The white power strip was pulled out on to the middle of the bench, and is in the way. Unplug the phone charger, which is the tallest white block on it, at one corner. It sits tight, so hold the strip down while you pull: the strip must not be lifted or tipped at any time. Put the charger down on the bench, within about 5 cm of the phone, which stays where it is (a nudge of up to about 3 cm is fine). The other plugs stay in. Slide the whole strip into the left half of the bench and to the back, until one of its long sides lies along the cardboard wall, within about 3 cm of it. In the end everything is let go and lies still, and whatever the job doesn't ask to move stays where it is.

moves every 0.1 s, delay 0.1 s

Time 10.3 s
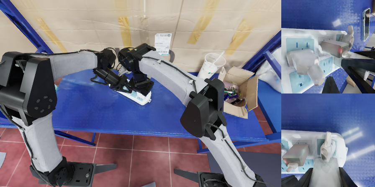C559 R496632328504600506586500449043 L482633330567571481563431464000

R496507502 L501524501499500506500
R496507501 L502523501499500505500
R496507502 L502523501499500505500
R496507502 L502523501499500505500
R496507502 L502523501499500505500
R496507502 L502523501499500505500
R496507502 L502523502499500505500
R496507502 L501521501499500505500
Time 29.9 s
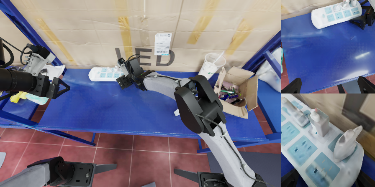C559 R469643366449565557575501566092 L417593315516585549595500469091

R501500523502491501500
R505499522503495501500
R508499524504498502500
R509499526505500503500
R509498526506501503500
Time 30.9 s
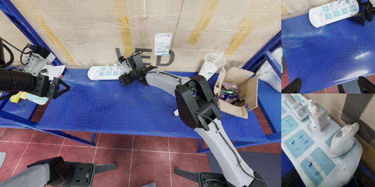C559 R472644365447567552570501572092 L417593315516585549595500469091

R519427474507508504500
R516427478507507504500
R512437476505506503500
R509457481503505502500
R513459471501506500500
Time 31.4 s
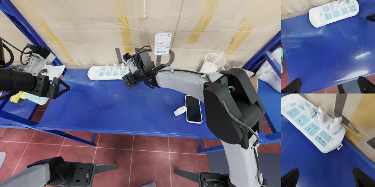C559 R481627354451567556574499567092 L417593315516585549595500469091

R518456461499506499500
R519455456499506499500
R513452464502506501500
R510461474503506502500
R509478484501505501500
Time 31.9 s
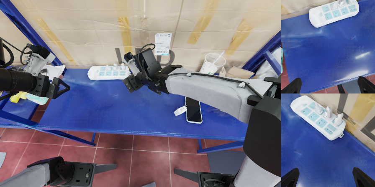C559 R485615339454568557577498564092 L417593315516585549595500469091

R509487486500504500500
R508487486500504501500
R506483484501503501500
R504478486502502503500
R503477491503502503500
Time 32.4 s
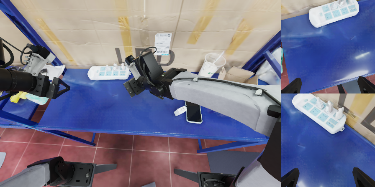C559 R487615334456570556578499563092 L417593315516585549595500469091

R502483495502502502500
R501489498502502502500
R500492498
R499495499501502502500
R499494500
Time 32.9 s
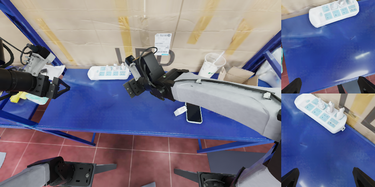C559 R487615333456570556578499563092 L417593315516585549595500469091

R498493500
R498492500
R498493500
R499493501
R499493501
R499492501
R499493501
R499493501
R499493501
R499492501
R499492501
R499493501
R499493501
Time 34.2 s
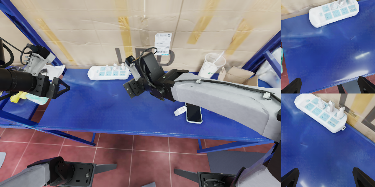C559 R487615333456570556578500562092 L417593315516585549595500469091

R499493501
R499493501
R499493501
R499492501
R499492501
R499492502
R499492502
R499492501
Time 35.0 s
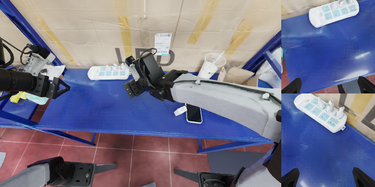C559 R487615333456570556579500562092 L417593315516585549595500469091

R499492501
R499492501
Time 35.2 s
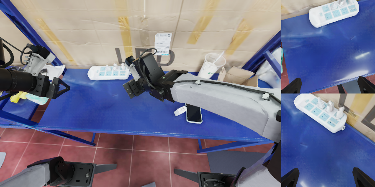C559 R487615333456570556579500562092 L417593315516585549595500469091

done
